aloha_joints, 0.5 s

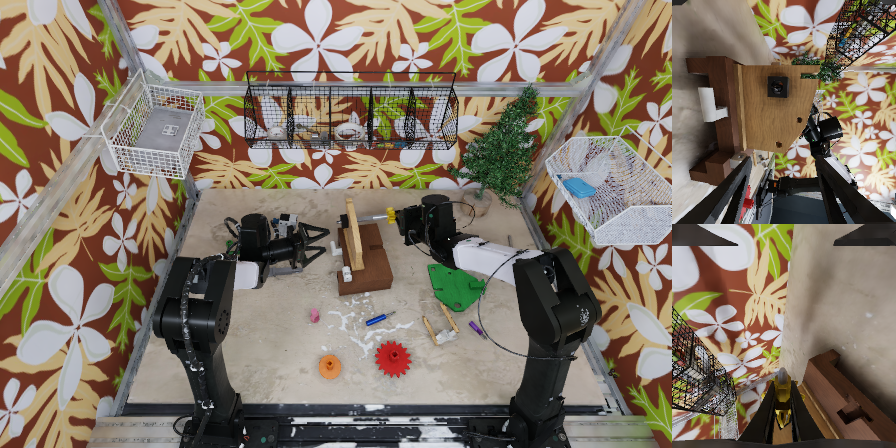R joints 21 111 70 14 -2 95, 518 -97 144, 82 35 -46, -46 -8 -88, 14. L joints -5 108 52 37 61 -73, 417 113 159, 36 -92 -16, 5 -15 99, 63. Camera -125 85 874, 64 -1 -77, -1 -100 0
[-0.090, 1.886, 0.910, 0.639, 1.069, -1.282, 0.69, 0.362, 1.943, 1.227, 0.251, -0.030, 1.656, 0.15]

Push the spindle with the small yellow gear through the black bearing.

[-0.090, 1.886, 0.910, 0.639, 1.069, -1.282, 0.69, 0.419, 1.972, 1.258, 0.262, -0.021, 1.693, 0.00]
